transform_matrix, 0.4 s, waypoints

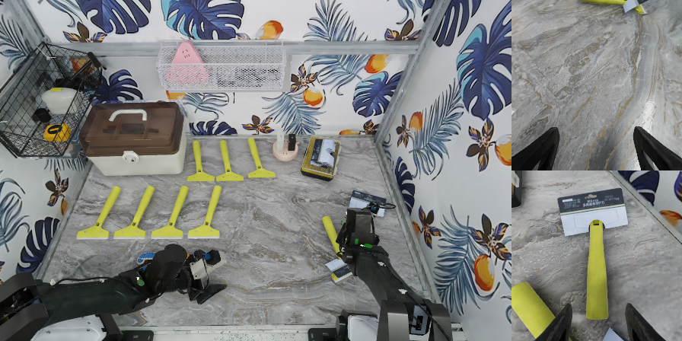R 281 -380 57, 59 -36 -72, -53 -85 0, 54. L 167 39 48, 30 -75 -59, -93 -38 0, 77. Camera -128 -61 883, 62 -1 -78, -1 -100 0
right matrix: 0.613 -0.529 0.587 0.281 -0.383 -0.849 -0.364 -0.380 0.691 -0.001 -0.723 0.057; gripper: 0.054
left matrix: 0.227 -0.926 0.303 0.167 -0.546 -0.378 -0.748 0.039 0.807 0.004 -0.591 0.048; gripper: 0.077

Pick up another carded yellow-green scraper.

right matrix: 0.606 -0.522 0.600 0.291 -0.379 -0.853 -0.358 -0.385 0.699 -0.010 -0.715 0.022
left matrix: 0.223 -0.926 0.305 0.168 -0.542 -0.378 -0.751 0.038 0.811 0.002 -0.586 0.050; gripper: 0.078
